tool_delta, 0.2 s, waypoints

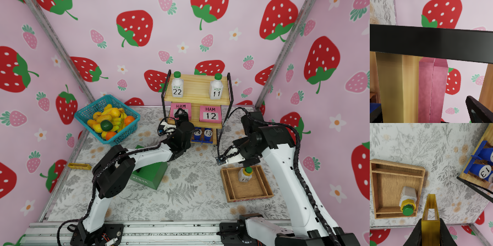R 210 575 294, -9 96 26, -31 -27 91, 17. L -24 600 535, -10 12 99, -5 -99 12, 87. Camera 791, 0 77 63, 100 0 0

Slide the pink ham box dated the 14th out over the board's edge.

R500500500500501500483 L501495503502501504499
